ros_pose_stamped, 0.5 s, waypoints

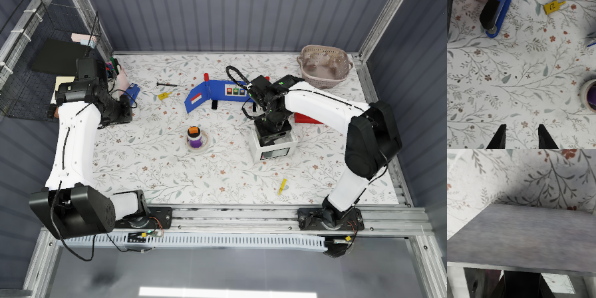R 244 -113 94, 1 1 -100, 28 -96 0, 21. L 257 342 202, 42 5 -91, 14 -99 1, 28. Camera -196 23 840, 47 2 -88, 1 -100 -1
right_pose: {position: {x: 0.2444, y: -0.1132, z: 0.0937}, orientation: {x: -0.990, y: -0.143, z: -0.006, w: 0.003}}
right_gripper: {position: 0.0213}
left_pose: {position: {x: 0.2574, y: 0.3423, z: 0.2022}, orientation: {x: -0.974, y: -0.068, z: -0.217, w: 0.009}}
left_gripper: {position: 0.0278}

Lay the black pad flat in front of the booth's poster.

right_pose: {position: {x: 0.2473, y: -0.1125, z: 0.1221}, orientation: {x: -0.990, y: -0.140, z: -0.002, w: 0.001}}
right_gripper: {position: 0.0000}
left_pose: {position: {x: 0.2770, y: 0.2415, z: 0.2906}, orientation: {x: -0.908, y: 0.176, z: -0.358, w: -0.129}}
left_gripper: {position: 0.0679}
